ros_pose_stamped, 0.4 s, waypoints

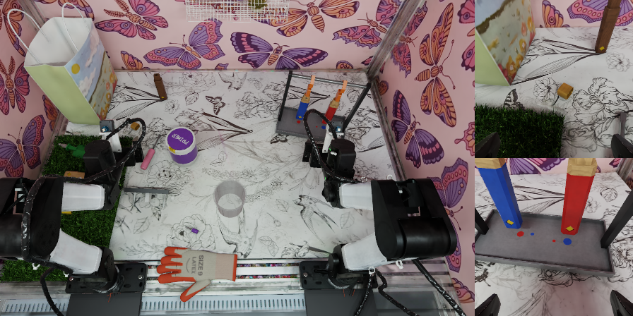R 373 -311 76, 88 -9 -47, -9 -100 3, 93. L 381 314 86, 91 11 -41, 9 -99 -6, 93. Camera -93 -21 849, 47 -2 -88, -2 -100 2
right_pose: {position: {x: 0.3734, y: -0.3106, z: 0.0756}, orientation: {x: 0.856, y: -0.032, z: 0.514, w: 0.035}}
right_gripper: {position: 0.0932}
left_pose: {position: {x: 0.3810, y: 0.3145, z: 0.0861}, orientation: {x: -0.839, y: -0.022, z: -0.541, w: 0.048}}
left_gripper: {position: 0.0932}

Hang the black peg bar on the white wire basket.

left_pose: {position: {x: 0.3746, y: 0.3095, z: 0.0781}, orientation: {x: -0.860, y: 0.047, z: -0.502, w: 0.077}}
left_gripper: {position: 0.0924}
